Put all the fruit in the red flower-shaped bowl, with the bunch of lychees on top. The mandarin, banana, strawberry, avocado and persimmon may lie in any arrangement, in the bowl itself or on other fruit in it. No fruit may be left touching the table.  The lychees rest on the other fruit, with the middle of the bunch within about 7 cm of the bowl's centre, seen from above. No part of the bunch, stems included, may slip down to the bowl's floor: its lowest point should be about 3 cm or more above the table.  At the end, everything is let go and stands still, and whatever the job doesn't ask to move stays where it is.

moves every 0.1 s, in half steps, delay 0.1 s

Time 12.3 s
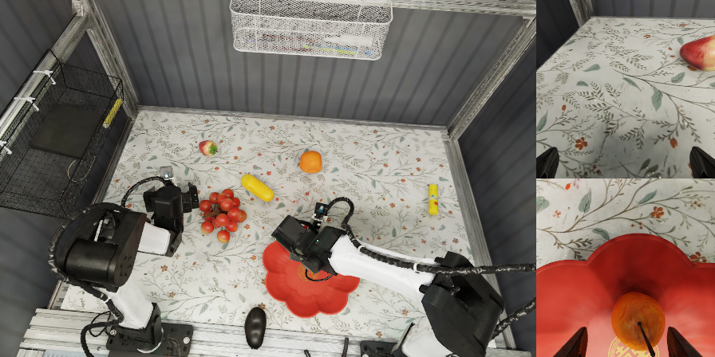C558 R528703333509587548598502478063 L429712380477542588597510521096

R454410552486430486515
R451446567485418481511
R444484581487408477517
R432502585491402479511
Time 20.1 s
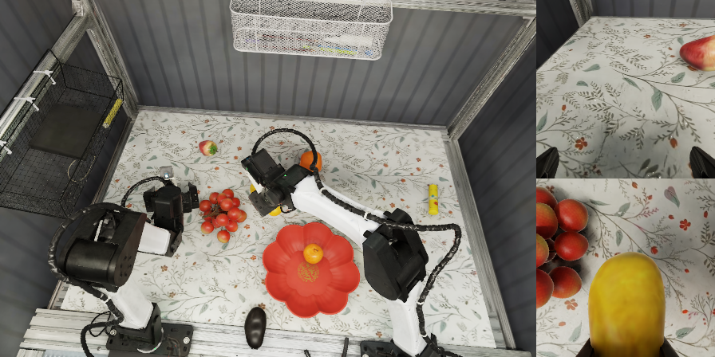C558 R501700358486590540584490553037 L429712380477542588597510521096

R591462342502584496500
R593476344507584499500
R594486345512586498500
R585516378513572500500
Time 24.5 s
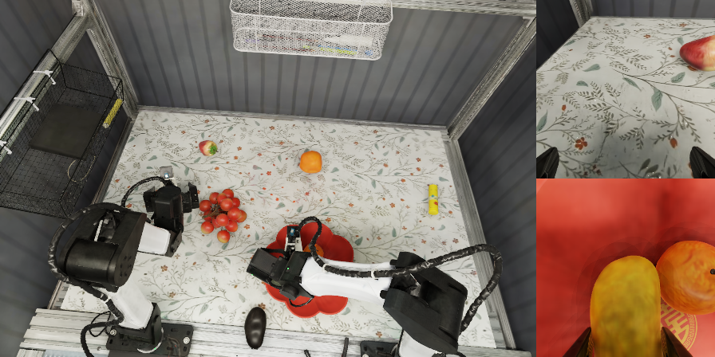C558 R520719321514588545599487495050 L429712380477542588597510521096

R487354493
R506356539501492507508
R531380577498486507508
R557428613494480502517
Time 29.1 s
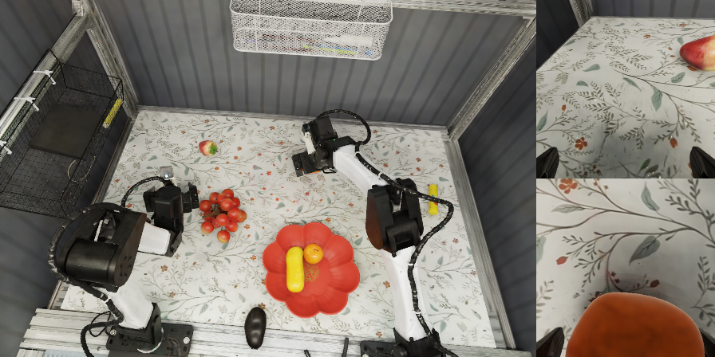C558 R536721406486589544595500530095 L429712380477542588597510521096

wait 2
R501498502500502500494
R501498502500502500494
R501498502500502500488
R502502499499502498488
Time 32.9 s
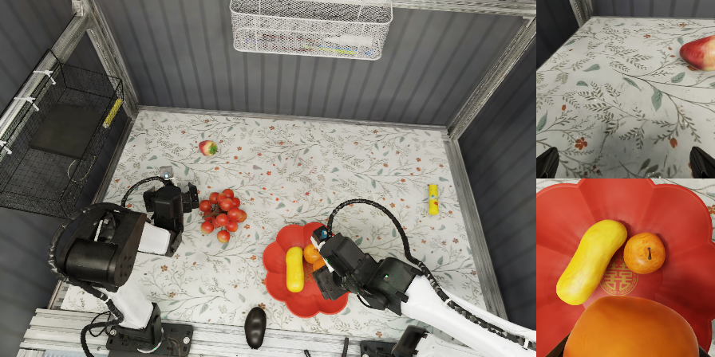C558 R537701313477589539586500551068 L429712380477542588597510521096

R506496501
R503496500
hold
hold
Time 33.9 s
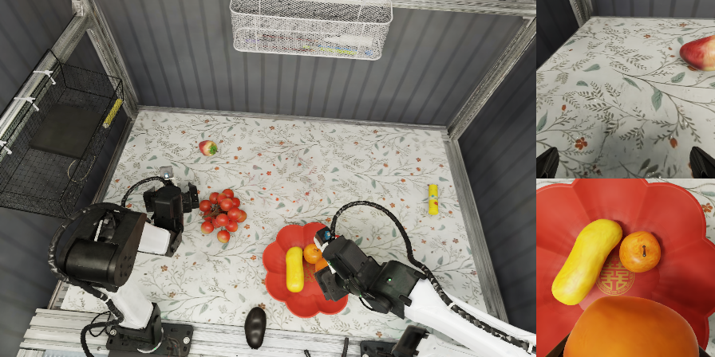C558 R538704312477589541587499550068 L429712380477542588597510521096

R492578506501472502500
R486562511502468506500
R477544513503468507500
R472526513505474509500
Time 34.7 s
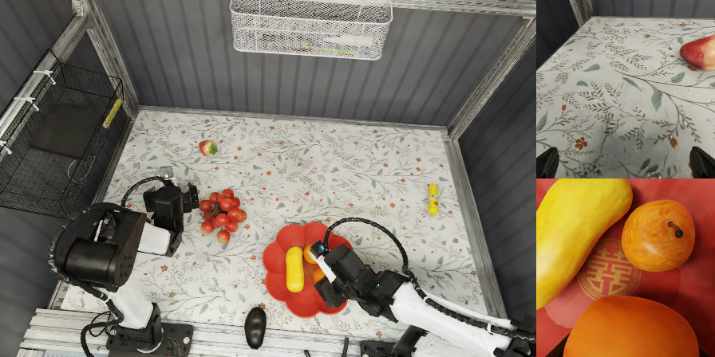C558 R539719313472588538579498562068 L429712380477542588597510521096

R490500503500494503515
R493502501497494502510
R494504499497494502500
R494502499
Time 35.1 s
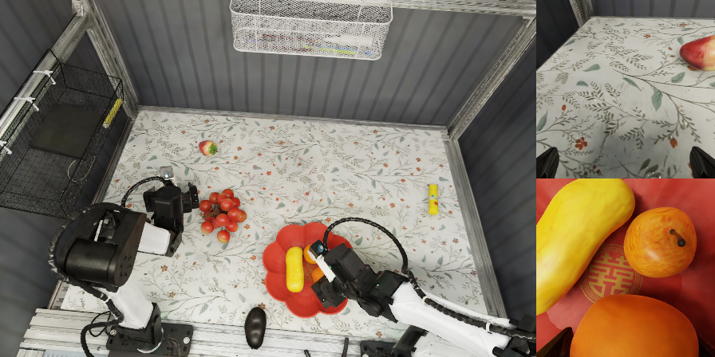C558 R538719313471588537578499563081 L429712380477542588597510521096

R494500499
R496500498
hold
hold
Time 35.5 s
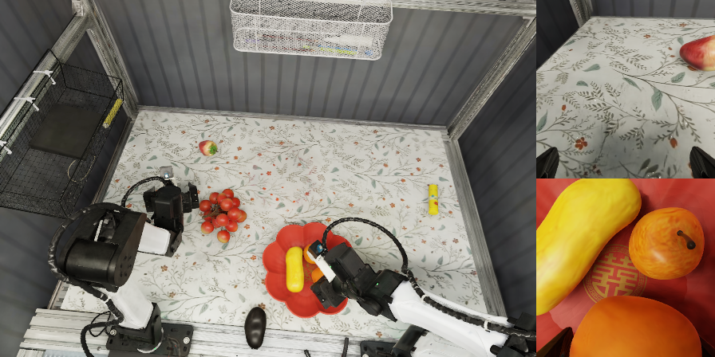C558 R537719313470588536577500564081 L429712380477542588597510521096

hold
R506468495
R510438490
R517388479
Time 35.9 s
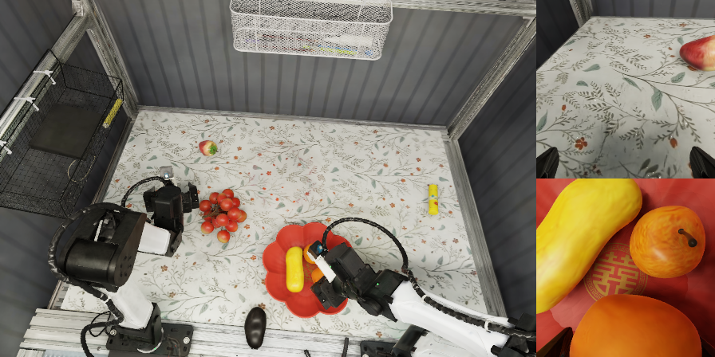C558 R538717312470588536577500564081 L429712380477542588597510521096

R520354471500502500500
R493364444482518494500
R466394419463534489500
R431450404445556483509
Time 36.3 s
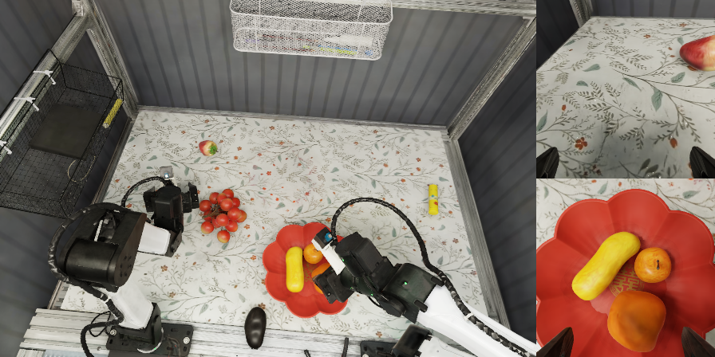C558 R531690308463585537576506564081 L429712380477542588597510521096

R420496410437578476509
R412526419442592472510
R405534430449600474506
R399540438459600474500
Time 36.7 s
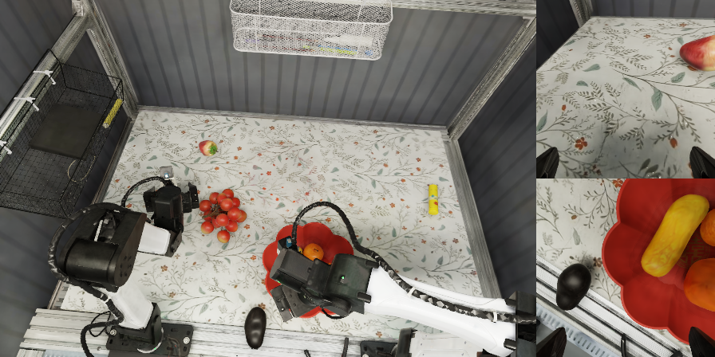C558 R511693295483597515593511536095 L429712380477542588597510521096

R396550440462596474500
R422560447470580475500
R451564455478564479500
R492540471486542483500
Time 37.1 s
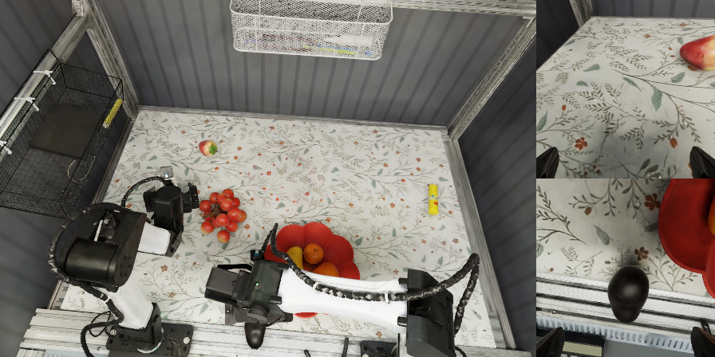C558 R492703288495600503600505498095 L429712380477542588597510521096

R507514484493526488500
R511496491497516493500
R511492494499510493500
R515494496501506492500
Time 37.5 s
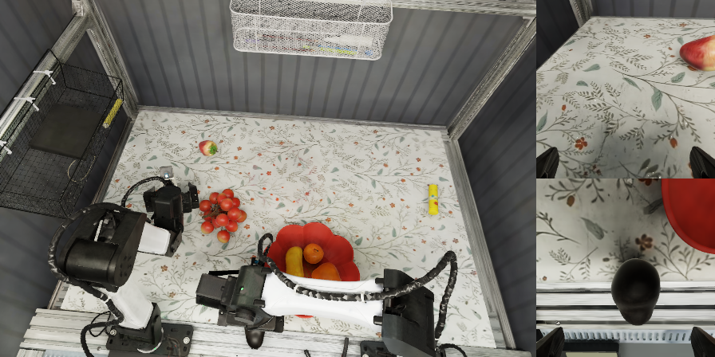C558 R491705286497600499599503488095 L429712380477542588597510521096

R515496496501504492500
R515498496501502492500
R512500498502500493500
R507500499
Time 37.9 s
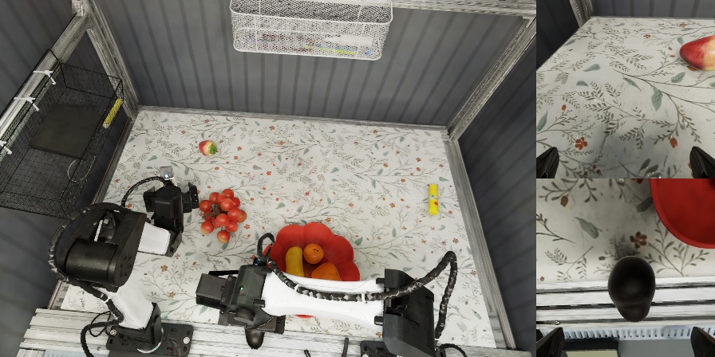C558 R492705285500600499599500486095 L429712380477542588597510521096

R504502502
R502502503
R500502503
hold
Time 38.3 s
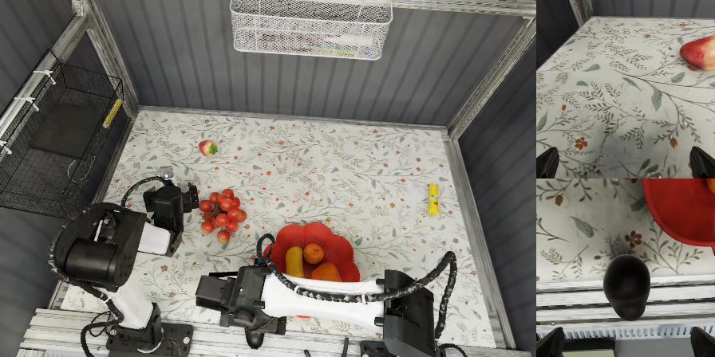C558 R493704285501600500599499486095 L429712380477542588597510521096

hold
hold
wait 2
R499526498
R499550498498496501500
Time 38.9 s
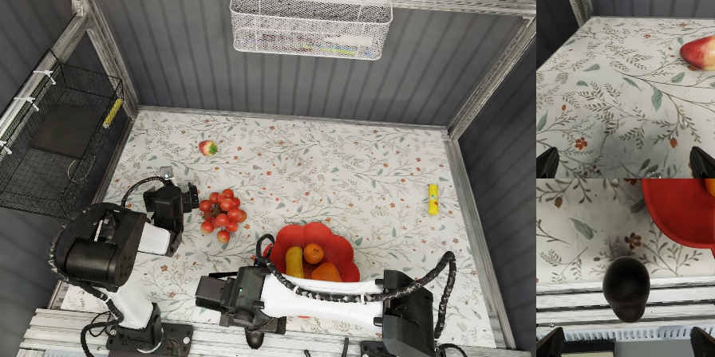C558 R493705286501600500599499486095 L429712380477542588597510521096

R500576497498494501500
R503590498500490500500
R497578500500492503500
R490564500499494506500
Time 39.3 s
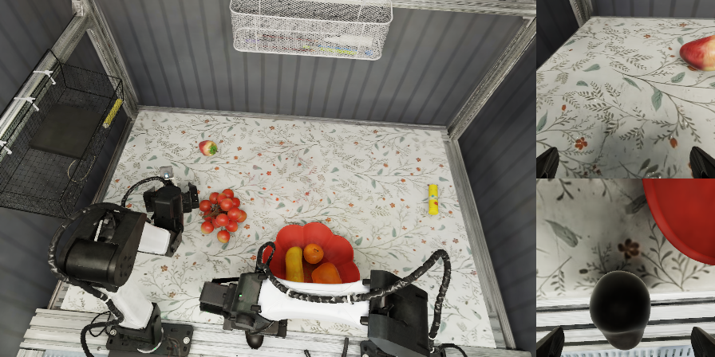C558 R495717285504600500599496488095 L429712380477542588597510521096

R488546502501496507500
R491540502499496506500
R497528500
R499518498
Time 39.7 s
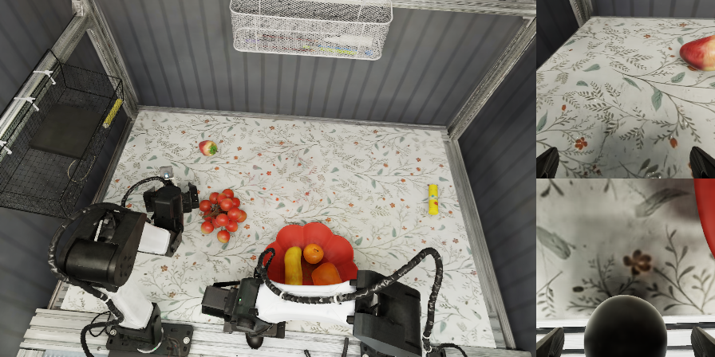C558 R493722285501600500599499489095 L429712380477542588597510521096

R502512499
R504510499
R506510498
R507510497
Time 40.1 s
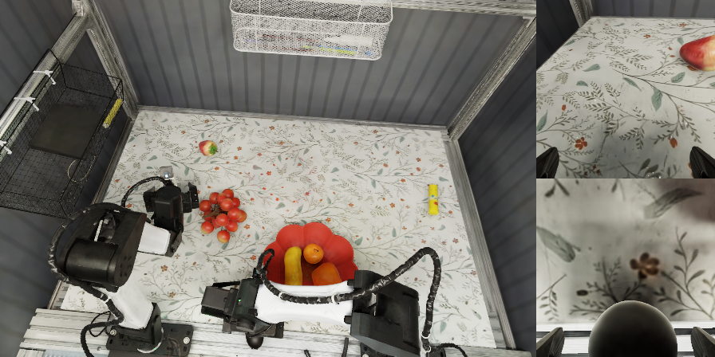C558 R492723286500600500599500489095 L429712380477542588597510521096

R506508498
R503504498
hold
hold
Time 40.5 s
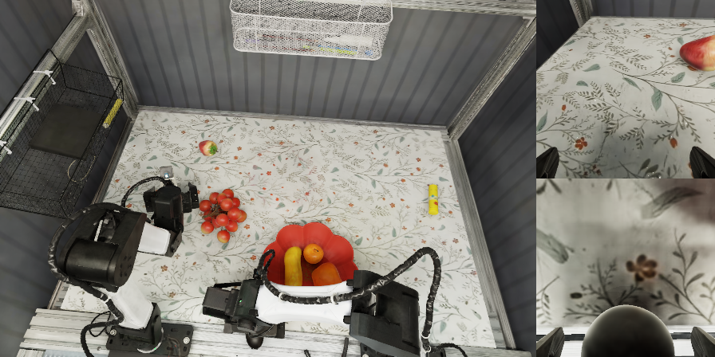C558 R493724285501600500600499491095 L429712380477542588597510521096

hold
R502500499500500500494
R502500499500500500494
R500500500500500500488
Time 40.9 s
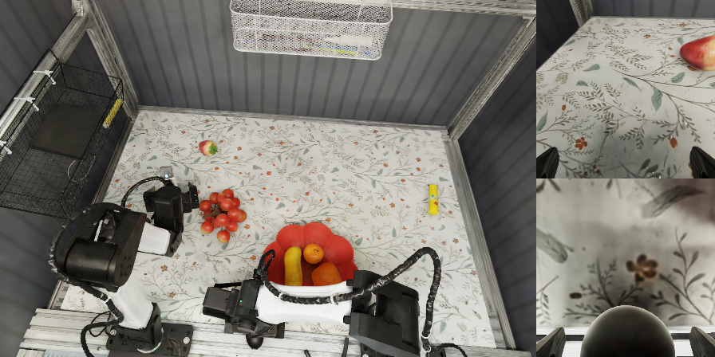C558 R493724285501600500600499491090 L429712380477542588597510521096

R500498500500500500488
R498498501500500500488
R498498501500500500488
R498498501500500500488
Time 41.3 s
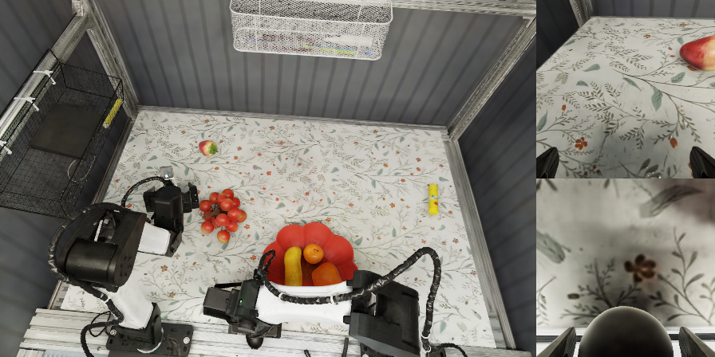C558 R493724285501600500600499491072 L429712380477542588597510521096

R498498501500500500488
R498498501500500500488
R498498501500500500488
R500498500500500500488
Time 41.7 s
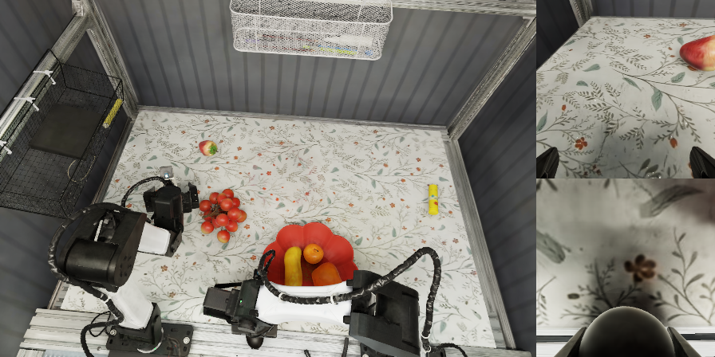C558 R493724285501600500600499491054 L429712380477542588597510521096

R498498501500500500488
R500498500500500500488
R499498498500500500488
R499498498500500500488
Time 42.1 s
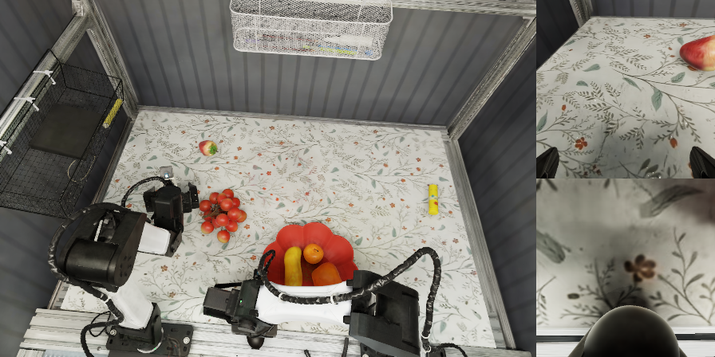C558 R494724285501600500600499491044 L429712380477542588597510521096

R498498501500500500494
R498498501501500502494
R500474500501500502494
R500448500500500500504
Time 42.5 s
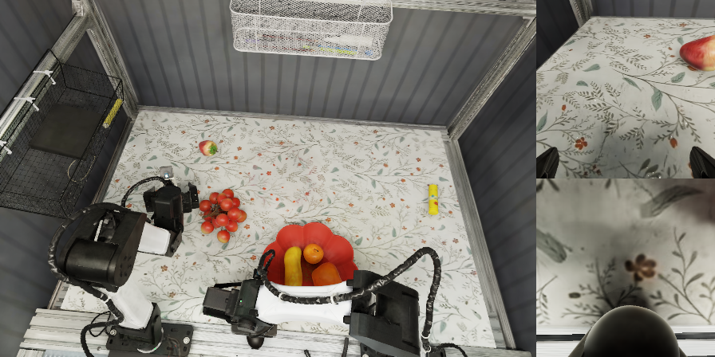C558 R494724285501600500600499491044 L429712380477542588597510521096

R505400509
R511360520
R537348550501494504500
R564352580501490502500
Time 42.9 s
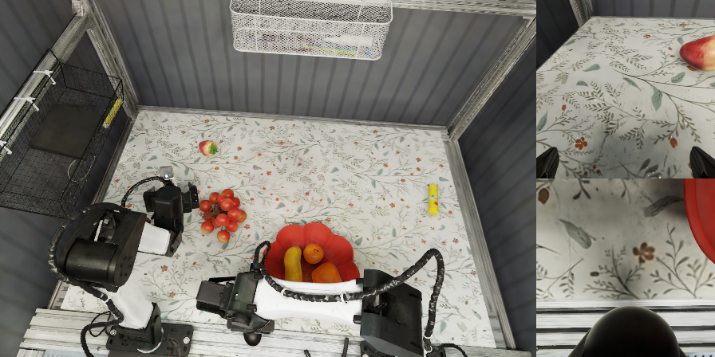C558 R492708288499600500600501492044 L429712380477542588597510521096

R592390608500486497500
R601422619499480493500
R605456621498474494500
R599470623500470497500
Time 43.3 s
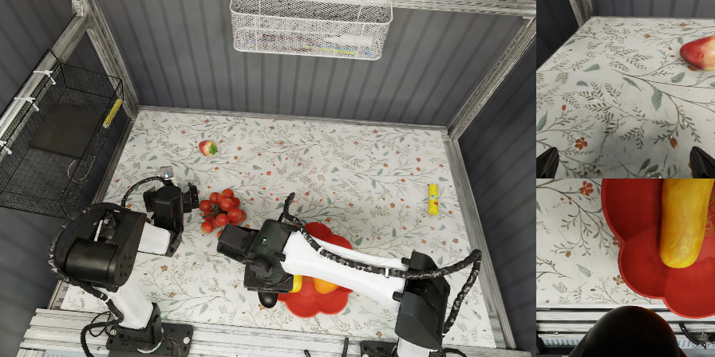C558 R505695309501600499600499493044 L429712380477542588597510521096

R594482627501468502500
R585488629502466503500
R567500613504468505500
R552514594502470503500
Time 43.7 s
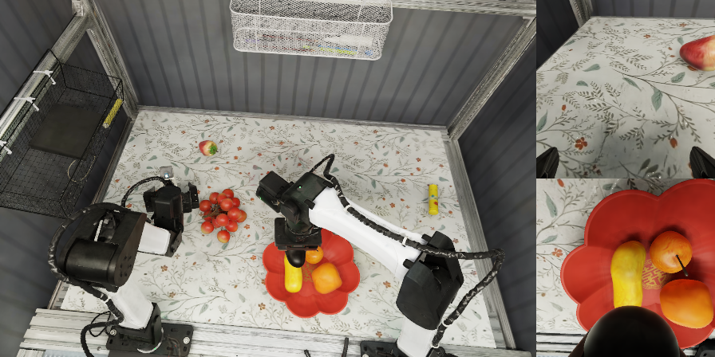C558 R521693331500600499600500501044 L429712380477542588597510521096

R528518552500476500500
R504510525501480502500
R493498511505486503500
R491494507505492503500
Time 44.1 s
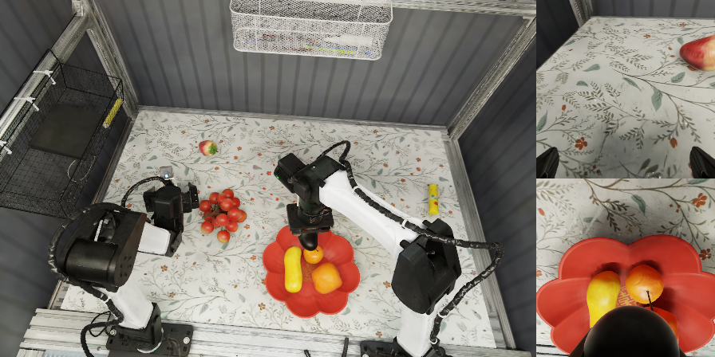C558 R525696336502600497599498510044 L429712380477542588597510521096

R491494507505496503500
R491494507505498503500
R492496506505498503500
R495498504
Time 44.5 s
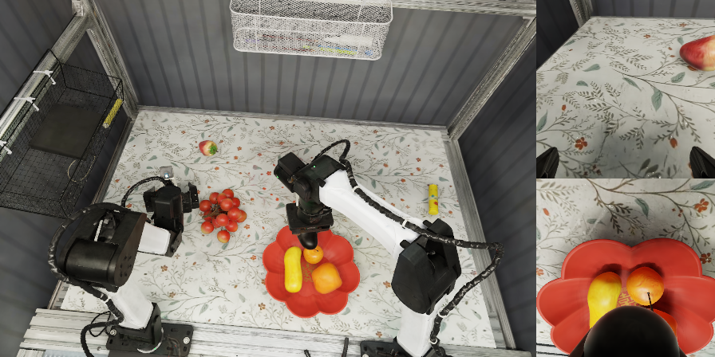C558 R525696337501600498599499511044 L429712380477542588597510521096

R497498502
hold
hold
R503498498
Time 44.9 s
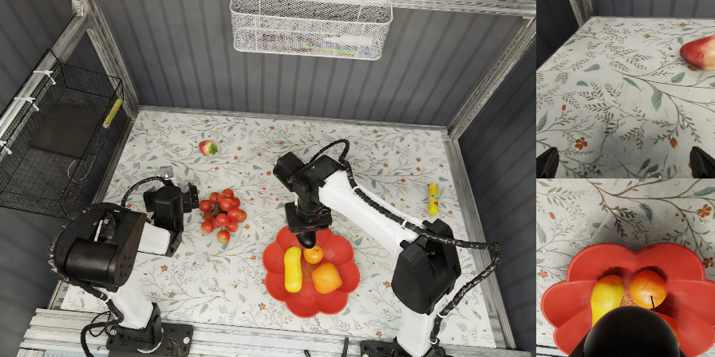C558 R524696337500600499599500512044 L429712380477542588597510521096

R503498498
R503498498
R503498498
R503498498
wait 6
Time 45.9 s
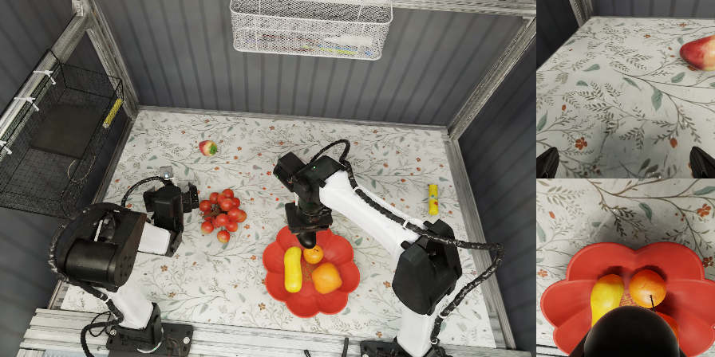C558 R524696337500600500599500512044 L429712380477542588597510521096

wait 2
R501524502
R502546503
R501566504
R499572511
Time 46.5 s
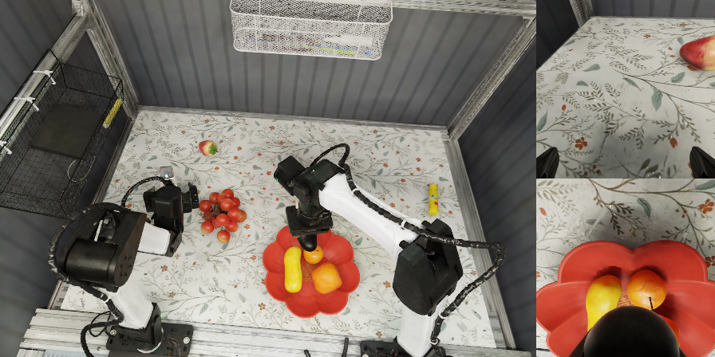C558 R525701336502600498599498512044 L429712380477542588597510521096

R495564517
R494558518
R492548519
R493546516
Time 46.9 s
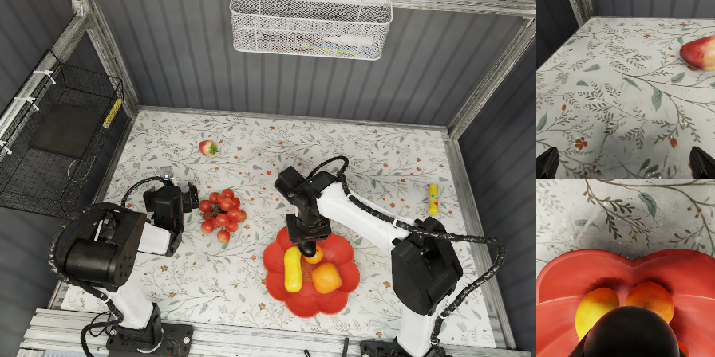C558 R525709336500600500599500512044 L429712380477542588597510521096

R496536514
R499532508
R501528507496500498515
R502526506495500497515
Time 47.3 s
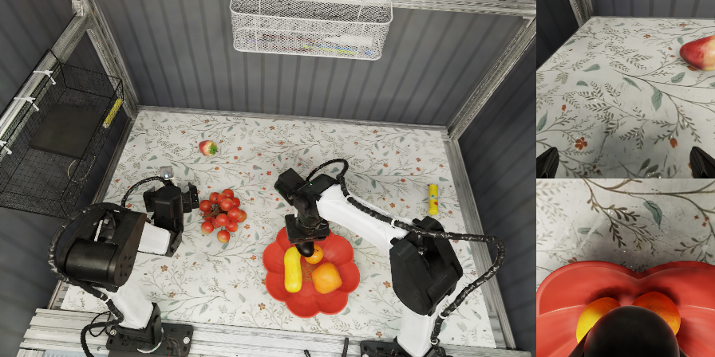C558 R524710337499600501599501512048 L429712380477542588597510521096

R504526505495500497510
R502526503495500497500
R502520503
R502510503
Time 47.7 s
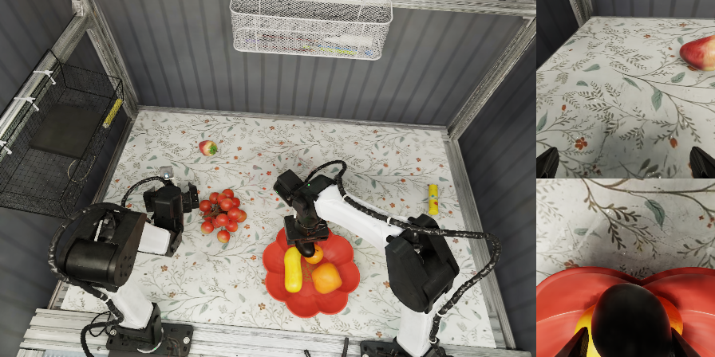C558 R525713337501600499599500513058 L429712380477542588597510521096

R501502504
hold
hold
hold
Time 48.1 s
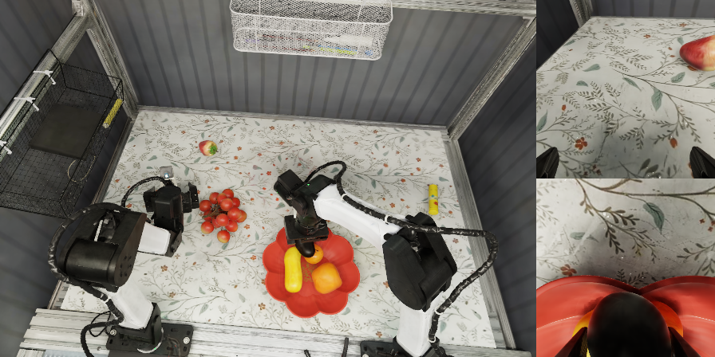C558 R525713337501600499599500513058 L429712380477542588597510521096

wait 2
R497470500 L517492527484500490500
R497442500 L533484553468500479500
R512400496504498502500 L558472595444498463500
R527370486507496502500 L579474608424496450500
R575372466517488502500 L588502601402496445500
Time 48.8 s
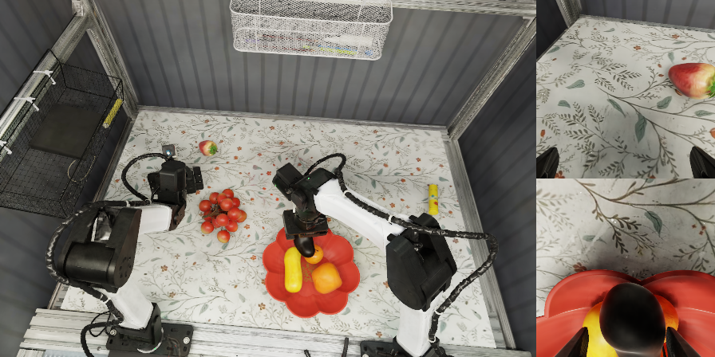C558 R524705338500600500599500513058 L435700400483552584598498521096

R612380454529482505500 L592552577378496444500
R644410443539476504500 L583582546375496449500
R651438446542472502500 L576572531380494453500
R643462455548468500500 L553554493406492465500
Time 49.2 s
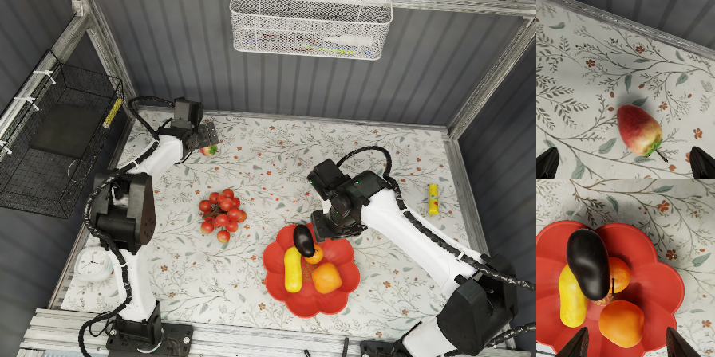C558 R545689329495599515598501520058 L448700422498580560596485523096

R635470467551464500500 L532548454426494478500
R633476468554462497500 L509550421442494488500
R630476470556460496500 L496546421455496495500
R623480468556456496500 L494530448472496497500
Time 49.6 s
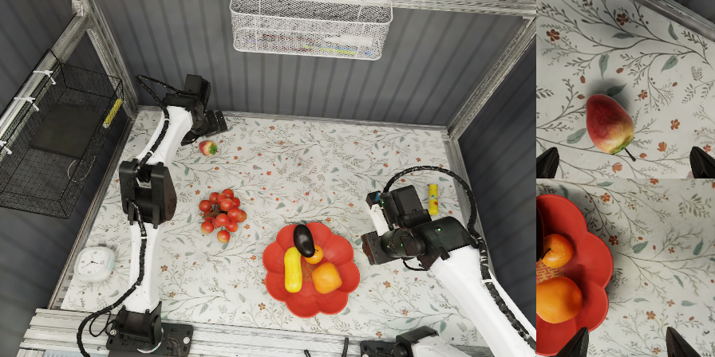C558 R568686322495594535596496527058 L452703421505591540594482529096

R616486466555452495500 L493520469483498498500
R587490474549448494500 L495516481489498499500
R556492483545444492500 L494514487492498499500
R507492499533444494500 L495510494
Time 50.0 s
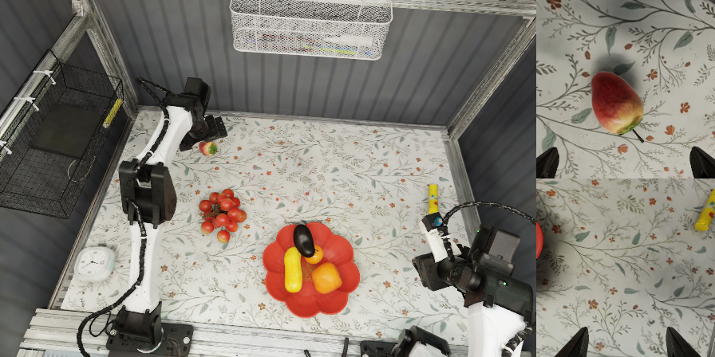C558 R595685314497583556595485528058 L452705417506594533594484531096

R478492508526452497500 L496508498
R463492512518464501500 L498506501
R469494507512478503500
R477496503508486504500 L501494504
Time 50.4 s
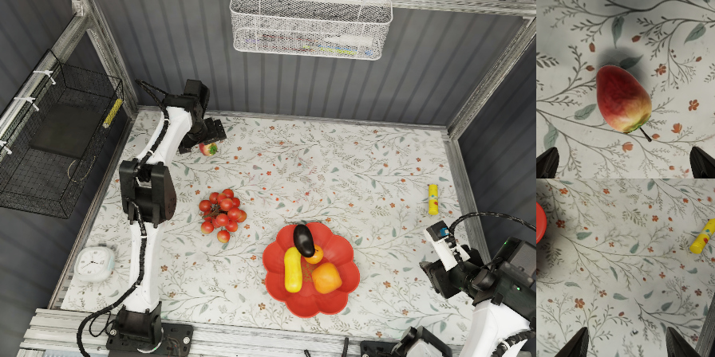C558 R595685315490579560588479542058 L451707416505595530594485532096

R480498503507492505500 L501492504
R483498501505494506500 L501492504
R490498500 L501492504
R494496502 L501494504
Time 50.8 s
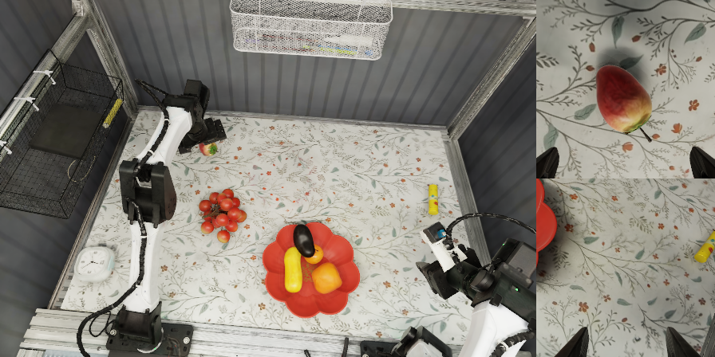C558 R593684315485577562587480546058 L451707416505595530594485532096

R498498501 L501494504
L501494504
L502494503
L501496502
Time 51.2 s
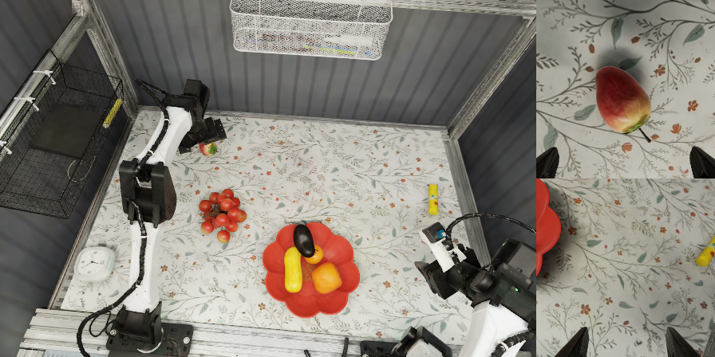C558 R593684315484577562586480546058 L451707416505595531594484532096

hold
hold
hold
hold
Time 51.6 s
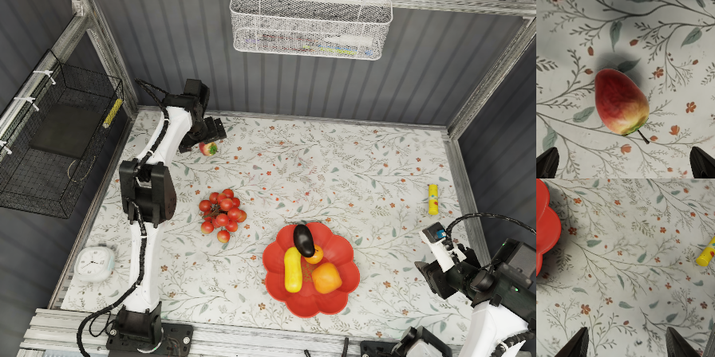C558 R593684315484577562586480546058 L451706416506595531594484532096

hold
L498520504500504503500
L499542511500506503500
L498564517499510506500
L498582520498514507500
L498588520497512505500
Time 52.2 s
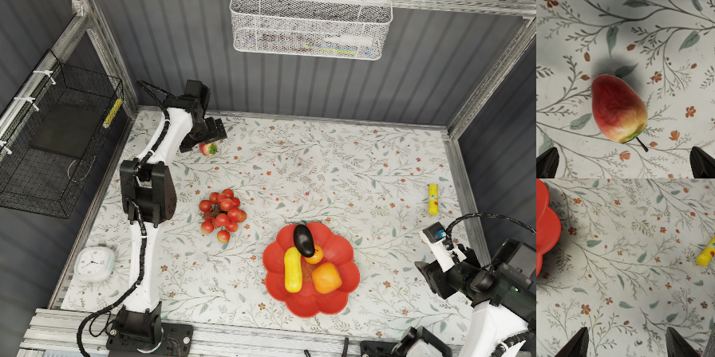C558 R593684315484577562587480546058 L452709419506594534594484528096

L497588515494510505500
L497572512495506504500
L496558511
L496542508
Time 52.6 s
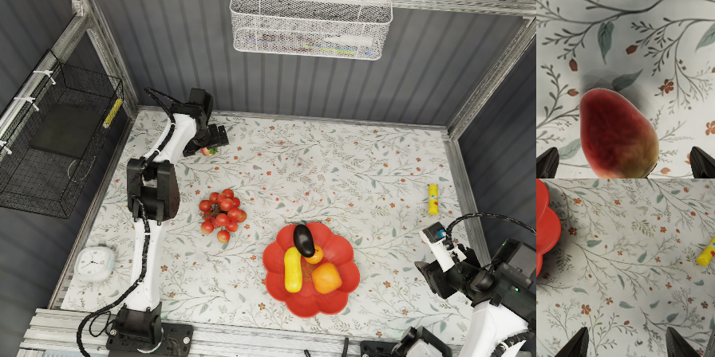C558 R593684315484577562587480546058 L452719421506595532596486526096

L495532504
L496530501
L495530497
L495532497494502502500
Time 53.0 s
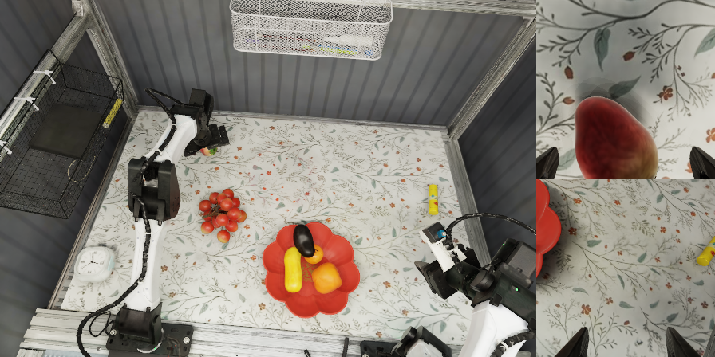C558 R593684315484577562587480546058 L452719422506594534596485525096

L493532495494502502500
L493528495494500502500
L495518497
L496508498
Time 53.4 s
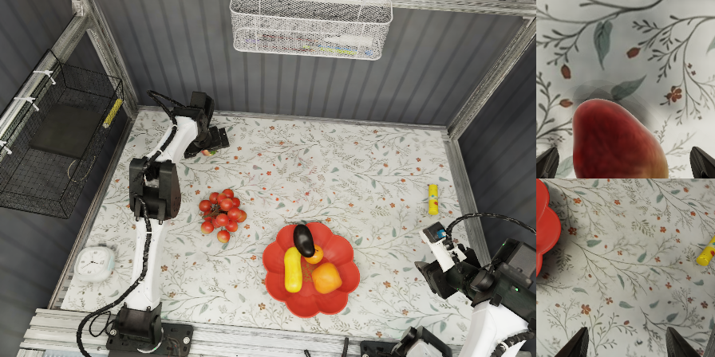C558 R593684315485577562587480546058 L452723421505595531596486525096

hold
hold
hold
L499498498500500500494
L499498498500500500494
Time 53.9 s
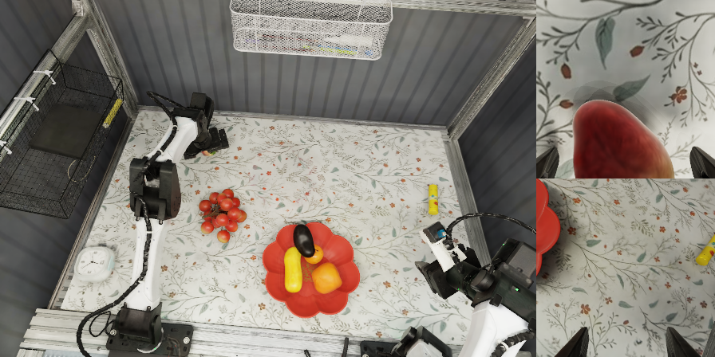C558 R593684315485577562587480546058 L452723421505595531596486525094

L500498500500500500488
L499500498500500500488
L500498500500500500488
L500498500500500500488
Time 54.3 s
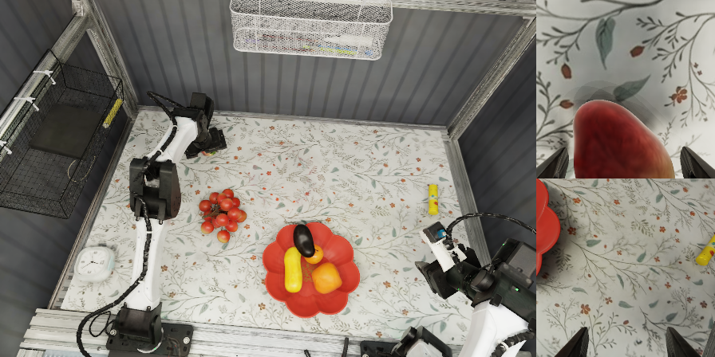C558 R593684315485577562587480546058 L452723421505595531596486525078

L500498500500500500488
L500498500500500500488
L500498500500500500488
L500498500500500500488
